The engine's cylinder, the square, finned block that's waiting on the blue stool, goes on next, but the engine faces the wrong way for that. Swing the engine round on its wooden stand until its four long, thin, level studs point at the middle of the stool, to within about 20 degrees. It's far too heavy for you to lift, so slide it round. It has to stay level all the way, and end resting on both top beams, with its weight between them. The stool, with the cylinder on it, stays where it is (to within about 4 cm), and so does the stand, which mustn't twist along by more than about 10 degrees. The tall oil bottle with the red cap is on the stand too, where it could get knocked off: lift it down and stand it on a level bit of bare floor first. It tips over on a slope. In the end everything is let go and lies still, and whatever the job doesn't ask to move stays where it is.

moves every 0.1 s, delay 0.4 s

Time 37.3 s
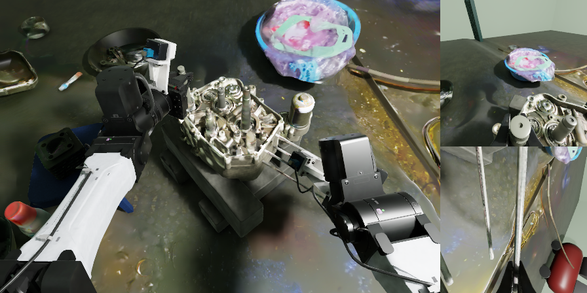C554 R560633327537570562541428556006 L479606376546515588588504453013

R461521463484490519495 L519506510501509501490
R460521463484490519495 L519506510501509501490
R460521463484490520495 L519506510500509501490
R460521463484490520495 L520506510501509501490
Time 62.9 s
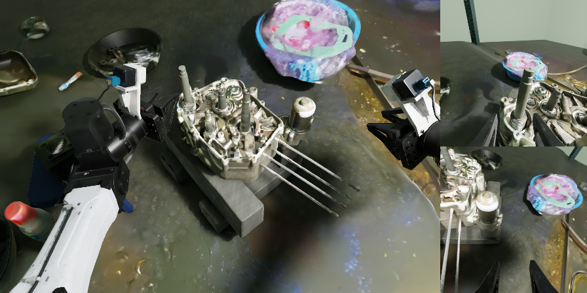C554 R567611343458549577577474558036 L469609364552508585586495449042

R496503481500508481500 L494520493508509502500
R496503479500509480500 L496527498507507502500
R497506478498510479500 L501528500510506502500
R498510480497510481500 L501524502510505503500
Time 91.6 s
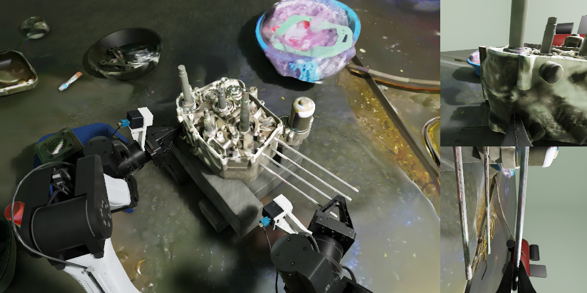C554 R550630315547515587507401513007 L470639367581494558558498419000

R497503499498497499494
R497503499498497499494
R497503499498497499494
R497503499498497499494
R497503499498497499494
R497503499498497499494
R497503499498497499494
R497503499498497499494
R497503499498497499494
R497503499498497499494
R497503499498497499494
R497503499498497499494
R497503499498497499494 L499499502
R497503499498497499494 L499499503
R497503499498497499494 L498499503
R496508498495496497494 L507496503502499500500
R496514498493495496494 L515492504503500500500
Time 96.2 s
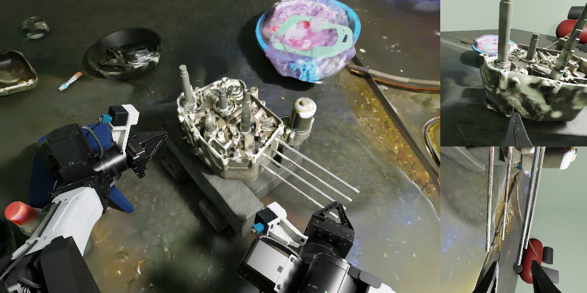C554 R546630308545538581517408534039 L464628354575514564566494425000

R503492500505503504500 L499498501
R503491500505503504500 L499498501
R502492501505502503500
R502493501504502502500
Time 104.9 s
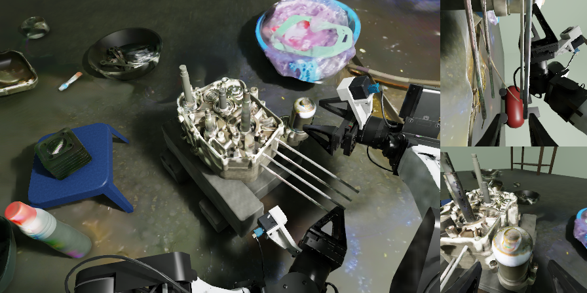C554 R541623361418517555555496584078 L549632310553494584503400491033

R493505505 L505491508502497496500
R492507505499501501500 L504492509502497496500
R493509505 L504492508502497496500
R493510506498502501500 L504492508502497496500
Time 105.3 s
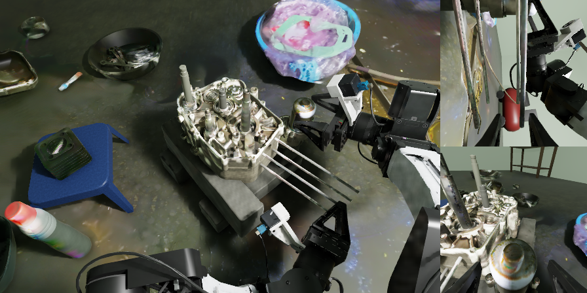C554 R538622363418515555555493583078 L550631311552492585502401490033

R494511505 L504491507502497497500
R497510503 L503491505501498497500
R499510501 L502492504501498498500
R500510500 L501494504
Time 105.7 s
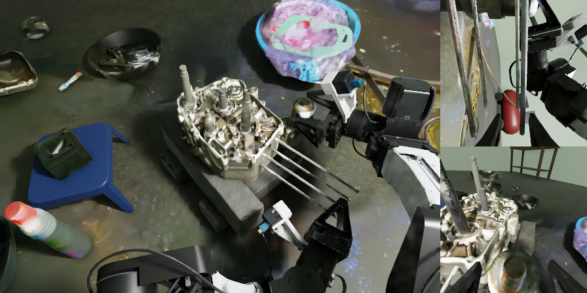C554 R535621364418514555555491583078 L550631313550490586500401489033

R500510500 L501494504
R500510500 L502494504
R500508500 L501495503
R500505500 L501497502
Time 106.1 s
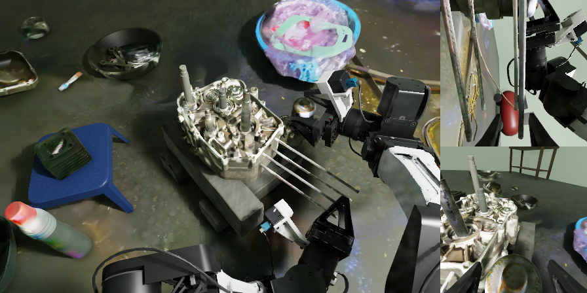C554 R535622365418514556555491583078 L551630313549490586500401488033

hold
hold
hold
R499500500501499499460 L500500500500500500467
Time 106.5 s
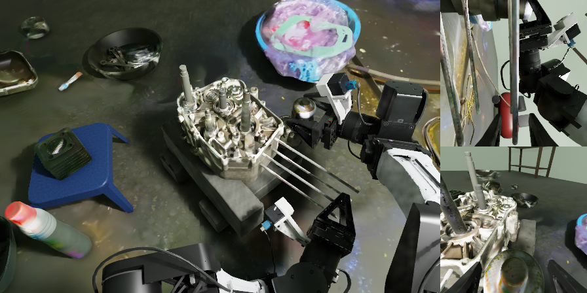C554 R535624365419515556556493582078 L551629314548488587498401487033

R499500500500499499460 L500500500500500500467
R500500500500499499460 L500500500500500500486
R501500501501501499460
R501500502501501499460
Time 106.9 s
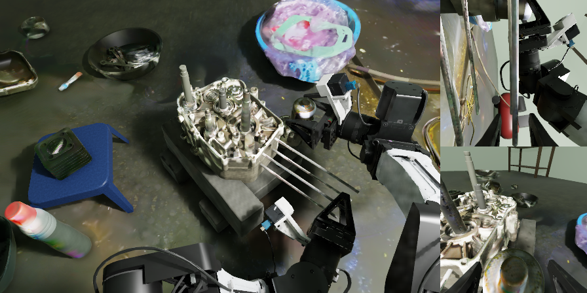C554 R535624365419515557556493582069 L551629314548488587499401487024

R501500501501501499460
hold
hold
hold
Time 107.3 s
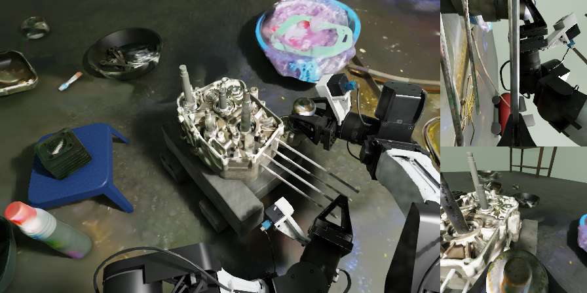C554 R534624365418515555555494583047 L551629314548488587499401487005

hold
R505498500 L499507498499500503496
R508496498501501500490 L498514496499500506496
R512495497502502500490 L497521494498500509496
R513493495 L496528492498500512496
R517492494502502501490 L495535492497500515496
R520490493502503501490 L493542491497499518496
R524489492502503501490 L492549489496499521496
R527487491503504501490 L491556487496499524496
R527487491503504501490 L490555487496499523496
R526487491503504501490 L490552487496500522496
R526487491503505501490 L490551487496500522496
R526487490503505501490 L489552486496500522496
R526487490503505501490 L489552486496500522496
R526487490503506501490 L488552485496500522496
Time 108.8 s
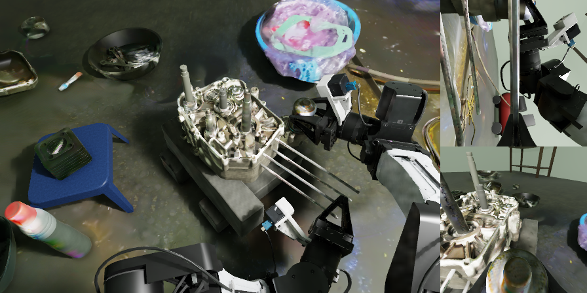C554 R534624365418515555555495583047 L551629314548488587499401487005

R526487490503506501490 L488552485496501522496
R526487489503506501490 L488552485496501522496
R526488490503506501490 L488552485496501522496
R526488490503506500490 L487552485496501523496
R526488490503507500490 L487553485495501523496
R527488490503507500490 L487553484495501523496
R527488490503507500490 L487553484495501523496
R526488490504507500490 L487553485496501523496
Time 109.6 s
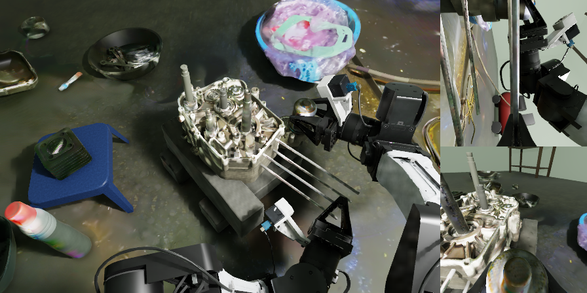C554 R535624364418515556556495583047 L551629314548488587499401487005

R526488490504507500490 L487553485496500523496
R526488490504507500490 L486553485496501523496
R526488491503507500490 L486553486495500523496
R526488491503507500490 L486553486495500523496
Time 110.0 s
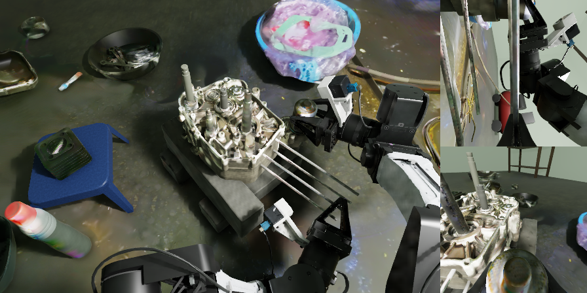C554 R535624364419515557557495582047 L551629313550488586499401487005

R526488491504507500490 L486553486495500523496
R526488491504508500490 L486553486495500523496
R526488491503508500490 L486553486495500523496
R526488491503508499490 L486554486496500523496
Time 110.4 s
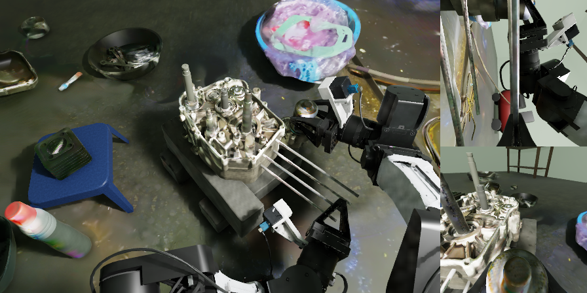C554 R535624363419514558557495582047 L550629313550488585499401487005

R526488491503507499490 L486554487496500523496
R526488491503507499490 L485554486496500523496
R525488491503508499490 L485554486495500523496
R526488491504508499490 L485554486495500523496
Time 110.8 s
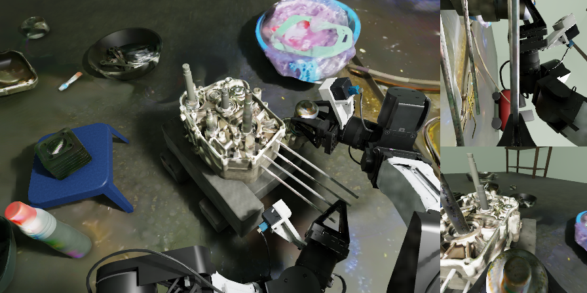C554 R535624363420514558558495581047 L550629312551488585499401487005

R525489491504508499490 L485554487495500523496
R525488492504507499490 L486554488496500523496
R525489492504507499490 L486554488496499523496
R525488492504506499490 L486554488496499523496
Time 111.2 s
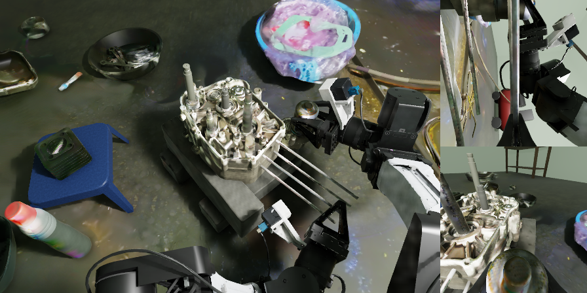C554 R535624362421514559559495580047 L550629312552488584498401487005

R520490493503505499490 L489544491496499519496
R516492494503505499490 L491536493497499516496
R514493495503504499490 L492531494497500513496
R514493495503504499490 L493530494497500513496
R512493496502504499490 L493527495497500511496
R510494496502503499490 L493524495498500510496
R509495496502503499490 L493521496498500509496
R508495496502503499490 L494519497498500508496
R506496497502503499490 L494517497498500507496
R505496497 L495514498498500506496
R504497497502502499490 L495511498499500505496
R504497497 L496510498499500505496
R504497497 L496510498499500505496
R504497497 L496510497499501505496
R504497497 L496510497499501505496
R504497497 L496510497499501505496
R504497497 L496510497499500505496
R504497497 L496510497499500504496
R504497497 L496510498499500504496
R504497497 L496510499499500504496
R504497497 L496510499499500504496
R504497497 L496510498499500505496
R504497497 L496510498499500505496
R504497497 L496510499499500505496
R504497497 L496510499499500504496
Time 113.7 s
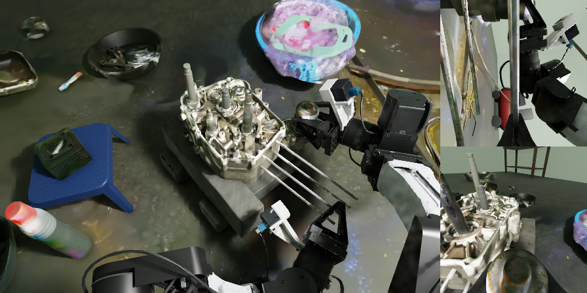C554 R536624362421514560560495580047 L549629311553488584498401487005

R508496497502502499490 L495518497498500508496
R513494496502503499490 L494526494498499511496
R517492495502504499490 L493534493497499514496
R521491495503504499490 L491542491497499518496
R525490494503505499490 L491547489496498520496
R529488494503505499490 L490554487496498523496
R528488493503505499490 L489553487496498523496
R528488493503506499490 L489553487496499522496
R529488493503507499490 L488553487496499522496
R529488493503507499490 L488553486496499523496
R529488493504507499490 L488553487496499523496
R529489494504507499490 L488553487496499523496
R529488494504507499490 L488553487496499523496
R529488494504507499490 L488553487496499523496
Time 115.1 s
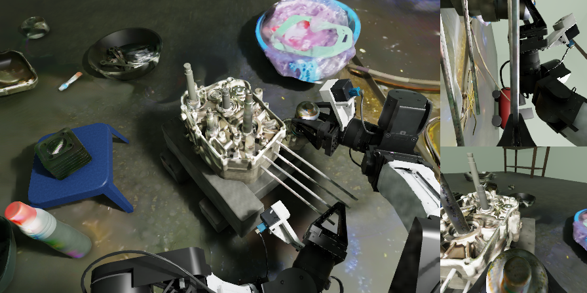C554 R536624362421514560560495580047 L549629311553488584498401487005

R529489495504507499490 L488553488496499523496
R529489495504508499490 L488554488496499523496
R529489495504508499490 L488554488496500523496
R529489495504508499490 L487554488496500523496
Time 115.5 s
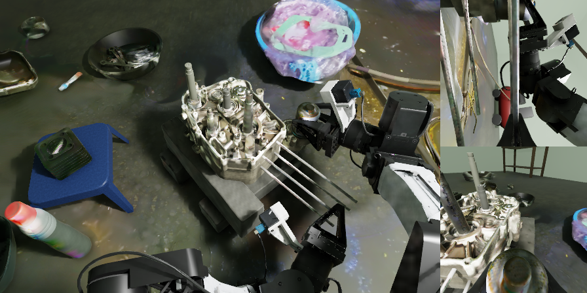C554 R536624361422514561561495579047 L549629310554488583499401487005

R529489495504508499490 L487554488496499523496
R528488495504508499490 L488554489496499523496
R528489495504508499490 L487555489496499523496
R529489496504508499490 L487555489496499523496
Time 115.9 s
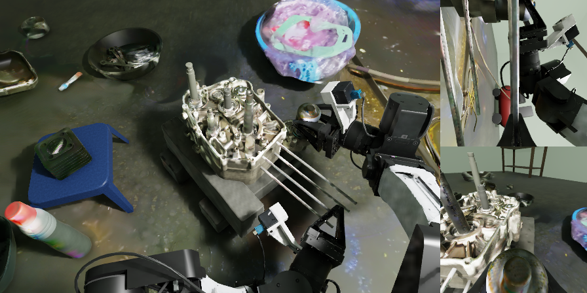C554 R536624361423514562562495579047 L548629309555488583498401487005

R528488496504508499490 L487555489496499523496
R528489496504508499490 L487555489496499523496
R528489496504508499490 L487555489496500524496
R529489496504508499490 L487555489496500524496
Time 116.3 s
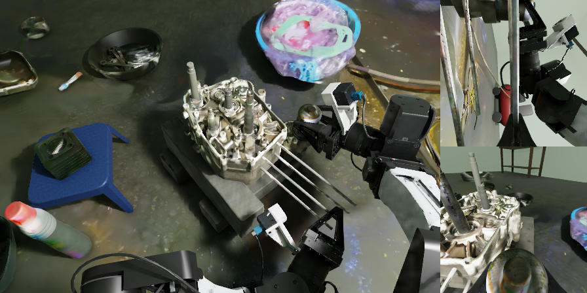C554 R537624360423514563563495578047 L548629309556488582498401487005

R529489496504509499490 L487555489496500524496
R528489496504509499490 L487556490496499523496
R529489497504509499490 L486556490496499523496
R528489497504509498490 L486556490496499523496
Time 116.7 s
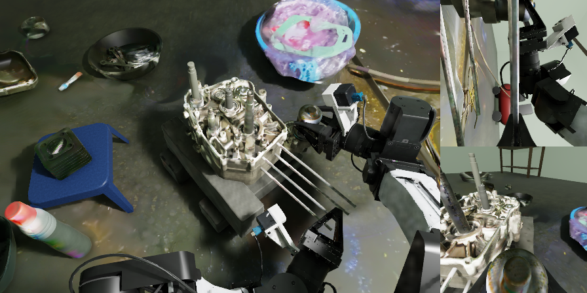C554 R537624360424514563563495577047 L548629308556488582498401487005

R528489497504509498490 L486556490496499524496
R529489497504509498490 L486556490496499524496
R529489497504509498490 L486556490496499524496
R528489497504509498490 L486556490496499524496
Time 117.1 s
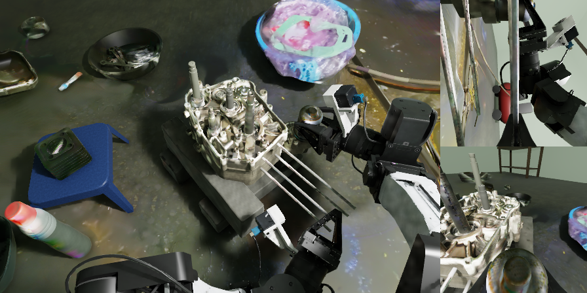C554 R537624359424514564564495577047 L547629308557488581498401487005

R529489497504510498490 L486556490496500524496
R529489497504510498490 L486556491496499524496
R529489498504510498490 L486556491497499523496
R528489498504510498490 L486556491497499523496
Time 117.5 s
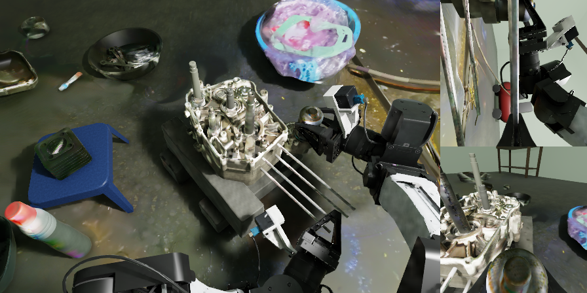C554 R537624359425514565565495576047 L547629307558489581498401487005

R529489498504510498490 L486556491497499523496
R529489498504510498490 L486556491496499524496
R528489499504510498490 L486556492496499524496
R528489499504510498490 L486556492496499524496
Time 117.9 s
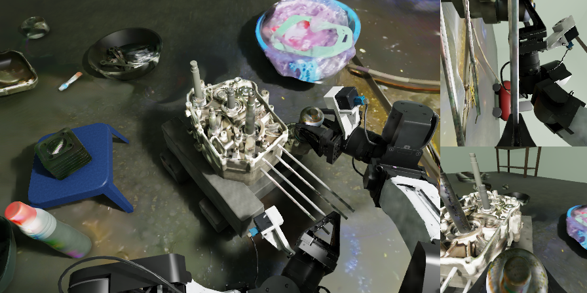C554 R538624358426514566566495575047 L546629306559489580498401487005

R528489499504509498490 L487556493496499524496
R528489500504509498490 L487556493497498524496
R523491500504508498490 L490546495497498519496
R519492501503506499490 L492538496497499516496
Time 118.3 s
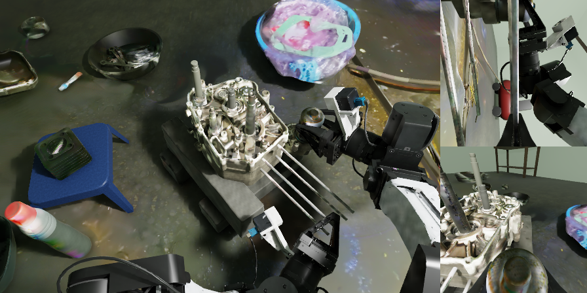C554 R538624358427514566566495575047 L546629306560489579498401487005

R516493501503505499490 L494532497498499513496
R516493501503505499490 L494532497498499513496
R514494501503505499490 L495527497498499511496
R513495501502504499490 L496523498498499509496
R511495501502504499490 L497520498499499508496
R510496502502503499490 L496519499499499508496
R509496502502503499490 L497517499499499507496
R507497502502503499490 L498515500499499506496
R506497502 L498512500499500505496
R506497502 L499511500499500504496
R506497502 L499511500499500504496
R506497502 L499511499499500504496
R506497502 L499511499499500504496
R506497502 L499511500499500504496
R506497502 L498511500499500504496
R506497502 L499511500499500504496
R506497502 L499511499499500504496
R506497502 L499510500499500504496
R506497502 L499510500499500504496
R506497502 L498510500499500504496
R506497502 L499511500499500504496
R506497502 L499510500499500504496
R506497502 L499511500499500504496
R509496501502503499490 L497519498499500508496
R513495499502504499490 L495527497498500511496
R516493498503505499490 L493535496498500515496
R519492497503505499490 L492539495497499516496
R522491496503506499490 L490547494497499520496
R525489495504507499490 L488555493496499523496
R525489495504507499490 L488554493496500523496
R525489495504507499490 L487554493496500523496
R525489496504507499490 L488554494496499523496
R525490496504507499490 L488554494497499523496
R525490496504507499490 L487554494497499523496
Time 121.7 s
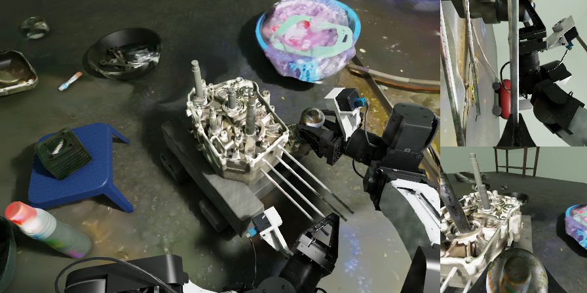C554 R538624358427514567567495574047 L546629305561489579498401487005

R525490496504508499490 L487554494497499523496
R525490496504508499490 L487554494496499523496
R525490496503508499490 L487554494496499523496
R525490496503508498490 L487555494496499523496
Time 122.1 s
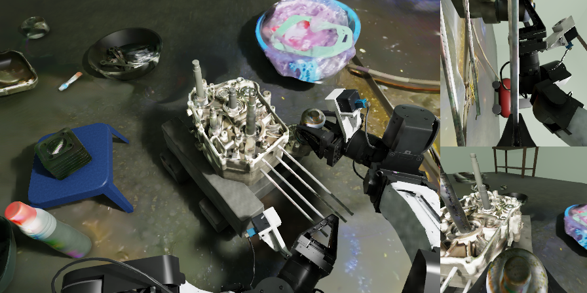C554 R538624357427514567568495574047 L545629305562488578498401487005

R525490497503508498490 L487555495496499523496
R525490497503508498490 L487555495496499523496
R525490497503509498490 L487555495496499524496
R525490497504509498490 L486555494496499524496
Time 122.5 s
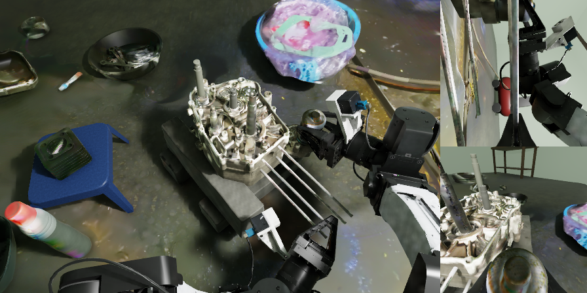C554 R538624357428513568568495573047 L545629304563488577497401487005

R526490497504509498490 L486555495496499524496
R526490497504509498490 L486556495496499524496
R500500500500500500490 L500500500500500500496
L500500500500500500496
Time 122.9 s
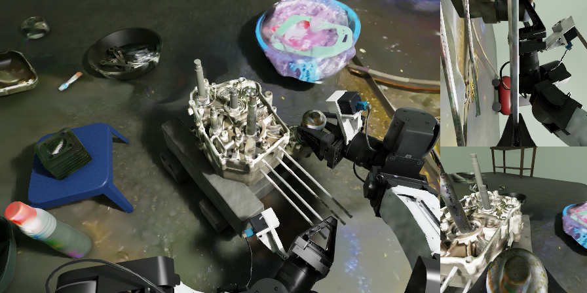C554 R539624356429513569569495572047 L544629304564489576497401487005

R499499504
R500499504 L500505499
R504497503501502500490 L497513499499500505496
R508495503501503499490 L495521498499499509496
R512493502502504499490 L493529497498499512496
R516491501502506499490 L491536496498499515496
R520490500503507499490 L489541495497498517496
R523488499503508499490 L487549494497498520496
R523488499503508499490 L487549494497498520496
R523488499503509499490 L486549494497499520496
R523488499503509499490 L486549494497499520496
R523488499503509499490 L486549494496499520496
R523488499504509499490 L486549494496498521496
R523488499504509499490 L486549494496498521496
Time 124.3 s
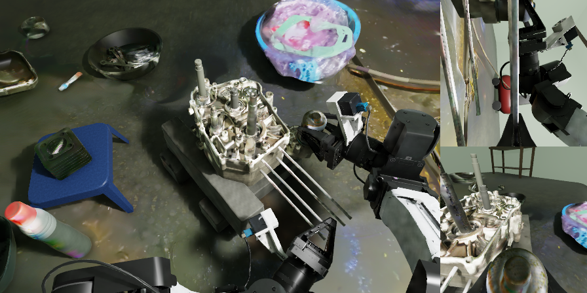C554 R539624356429513570570495572047 L544629303564489576497401487005

R523488499504509499490 L487549494497498521496
R523488500504509499490 L487549495497498520496
R523488500504509499490 L487549495497498520496
R524488500503509499490 L486549495497498520496
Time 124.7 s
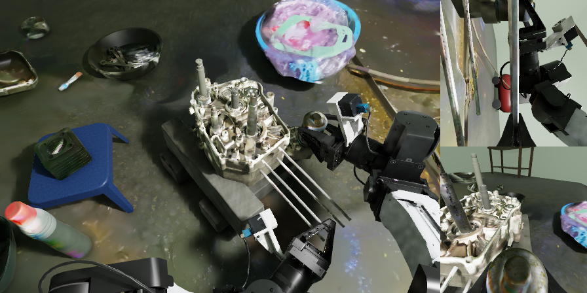C554 R539624355430513571571495571047 L544629303565489575497401488005

R524488500503509498490 L486549495497499520496
R524488500503510498490 L486549495497499520496
R524488500504510498490 L486549494497499520496
R524488500504510498490 L486549495497499520496
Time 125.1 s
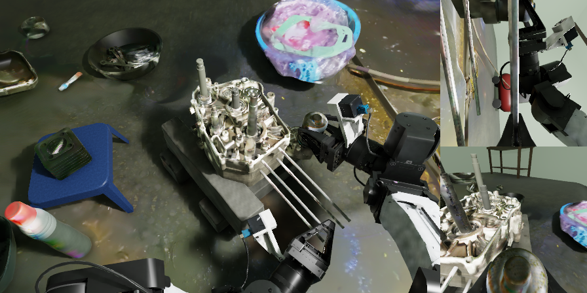C554 R539624355431513571571495570047 L543629303566489575497401488005

R524488500504510498490 L486549495497498521496
R524488500504510499490 L486549495497498521496
R524488500504510498490 L486549495497498521496
R524488501504510498490 L487549496497498521496
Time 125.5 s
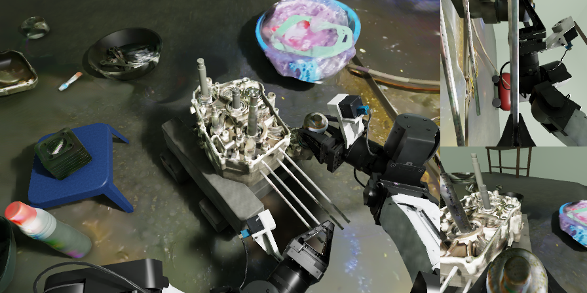C554 R539624355432513572572495569047 L543629302566488574497401487005

R524488501504510498490 L487549496497498520496
R524488501504510498490 L486549496497499520496
R524488501504510498490 L486549496497499520496
R524488501504510498490 L487549496497498521496
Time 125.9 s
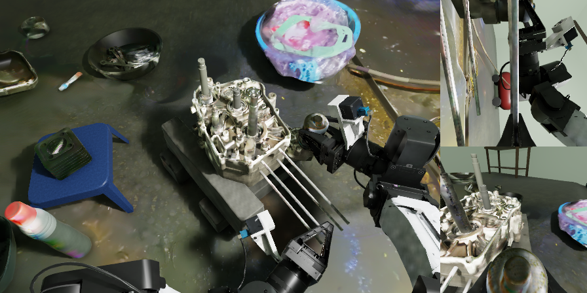C554 R539624354432513572572495569047 L542629302567489573497401487005

R520490502503508499490 L490541497497498517496
R517491503503507499490 L492534498497498515496
R515492503503507499490 L494530499498499513496
R515492503503507499490 L494529499498499513496
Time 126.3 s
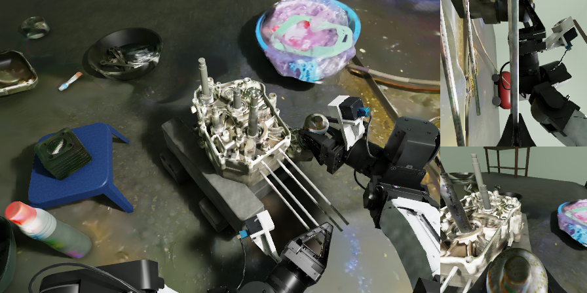C554 R539624354433513573573495568047 L542629301568488573497401487005

R514493503502506499490 L495525499498499511496
R512493504502506499490 L496522499498499509496
R511494504502505499490 L497519500498499508496
R510494504502505499490 L497516500499499507496
R508495504501504499490 L498514500499499506496
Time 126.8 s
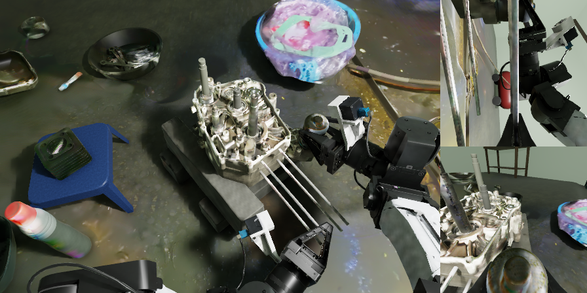C554 R539624354433513573573495568047 L542629301568489573497401488005

R507495504501504499490 L498513500499499505496
R507496504501504499490 L498512500499499505496
R507496504501504499490 L498512500499499505496
R507496504501504499490 L498512500499499505496
R507496504501504499490 L498512500499499505496
R507496504501504499490 L498512500499499505496
R507496504501504499490 L498512500499499505496
R507496504501504499490 L498512500499499505496
R507496504501504499490 L498512500499499505496
R506496504501504499490 L498512500499499505496
R506496504501504499490 L498512500499499505496
R506496504501504499490 L498512500499499505496
R506496504501503499490 L498512500499499505496
R506496504501503499490 L498512500499499505496
R506496504501503499490 L498512500499499505496
R506496504501503500490 L498512500499499505496
R506496504501503500490 L498512500499499505496
R505496504501503500490 L498512500499499505496
R505496504501503500490 L498512500499499505496
R508495503502504500490 L496519499499499508496
R510493502502504500490 L494525499498499510496
R512492501502504499490 L492532498498499513496
R513491500503505499490 L491537497498499515496
R515490499503505499490 L490542496497498517496
R517488498503505499490 L488548495497498520496
R517488497503505499490 L487548495497498520496
R517488497503506499490 L487548495497498520496
R517489497504506500490 L486549495497498520496
R517489497504506500490 L486549495497498520496
R517489497504506500490 L486549495497498521496
R517489497504507500490 L485549495496498521496
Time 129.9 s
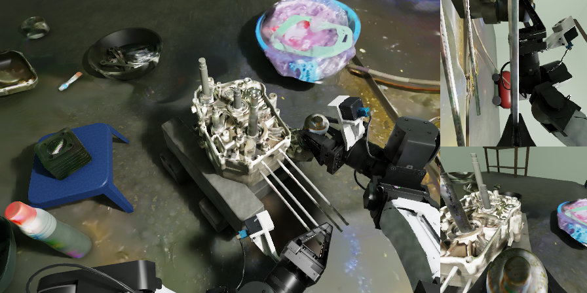C554 R539624354433514573573495568047 L542629301568489573497401488005

R518488497505507500490 L485549495496498521496
R518488497505507500490 L485550495496498521496
R518489497505507500490 L485550495497498521496
R500500500500500500490 L500500500500500500496
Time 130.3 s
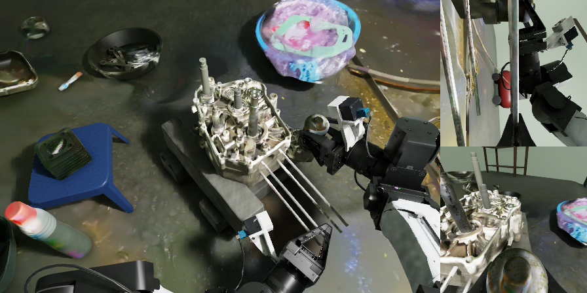C554 R540624353434515574574495567047 L542629301568489572497401488005

L500500500500500500496
hold
L500504499
R503497498 L497512499499500505496
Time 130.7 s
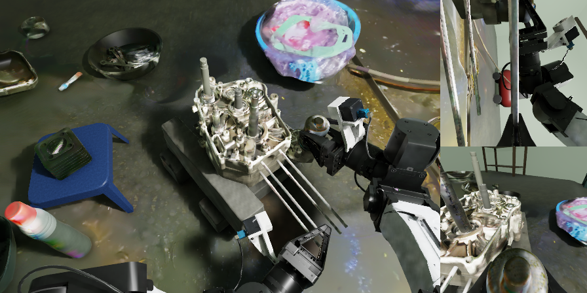C554 R540624353435515574575495567047 L541629300569490572497401488005

R505495496502500501490 L495520499499499508496
R506494494 L493527498498499511496
R508492493503500501490 L491534498498498514496
R509490491504500501490 L490538497497498516496
R511488489504500502490 L488545497497498519496
R511488489504500502490 L488545497497498519496
R510488489505500501490 L488545497497498519496
R510488489505500501490 L487545497497498519496
R511488489505501501490 L487545497497498519496
R511488489505501501490 L487545497497498519496
R511488489505501501490 L487545497497497519496
R511488490505501501490 L487546497497497519496
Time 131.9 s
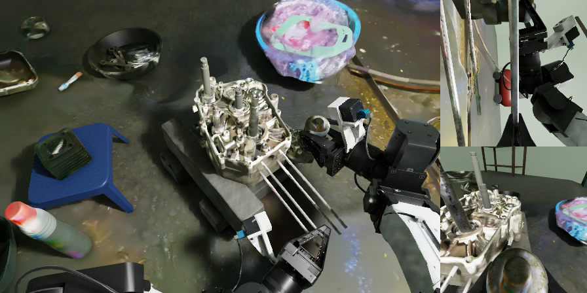C554 R540624353435515575575495566047 L541630300569490571498401488005

R511489490505501501490 L487546498497497519496
R511489490505501501490 L487546498497497519496
R511488490505501501490 L487546498497497520496
R511489490505501501490 L487546498497497520496
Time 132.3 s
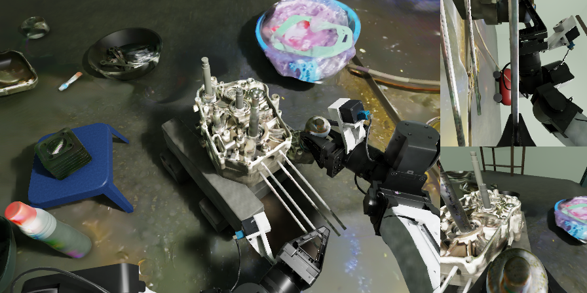C554 R540624352436515575576496565047 L540630300570490571498401489005

R511489490505501501490 L487546498497497520496
R511489490505501501490 L487546498497497520496
R511489490505502501490 L486547498497497520496
R511489490505502501490 L486547498497497519496
